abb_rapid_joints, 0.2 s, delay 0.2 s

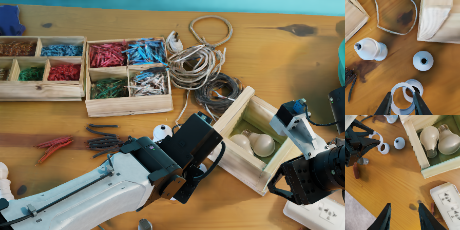R joints 10 89 75 -60 -22 -14, 314 -186 161, 18 42 -89, 48 -83 -29, 40. L joints -45 119 91 -37 -15 -9, 378 -8 68, 47 -10 -88, -50 -85 -18, 32. Camera 30 18 792, 55 -3 -84, 1 -100 4
T_ROB_R: MoveAbsJ [10.3,89.0,75.2,-60.2,-22.5,-13.5], vmax, fine, tool0;
T_ROB_R: g_MoveTo 40.4;
T_ROB_L: MoveAbsJ [-45.1,119.1,90.6,-36.8,-15.2,-9.1], vmax, fine, tool0;
T_ROB_L: g_MoveTo 31.8;

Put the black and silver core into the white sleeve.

T_ROB_R: MoveAbsJ [12.2,90.8,77.4,-61.3,-21.6,-12.2], vmax, fine, tool0;
T_ROB_R: g_MoveTo 40.2;
T_ROB_L: MoveAbsJ [-27.5,106.6,84.9,-35.8,18.7,-45.6], vmax, fine, tool0;
T_ROB_L: g_MoveTo 21.5;
